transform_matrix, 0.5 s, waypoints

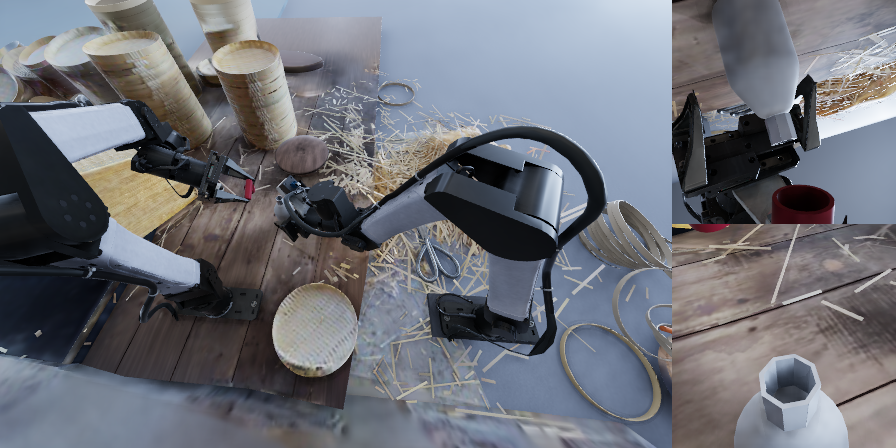R 236 169 69, 41 82 -40, 89 -45 -3, 91. L 234 252 159, 10 -80 -59, 96 -7 26, 50. Camera -75 3 564, 49 6 -87, 7 -100 -3
right matrix: 0.200 0.892 0.406 0.236 0.342 -0.452 0.824 0.169 0.918 -0.026 -0.395 0.069; gripper: 0.091
left matrix: 0.254 0.962 0.102 0.234 0.598 -0.073 -0.798 0.252 -0.760 0.264 -0.594 0.159; gripper: 0.050

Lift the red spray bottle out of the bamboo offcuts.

right matrix: 0.125 0.881 0.457 0.225 0.227 -0.474 0.851 0.149 0.966 -0.002 -0.259 0.051; gripper: 0.092
left matrix: 0.071 0.997 0.038 0.234 0.419 0.004 -0.908 0.212 -0.905 0.081 -0.418 0.152; gripper: 0.045
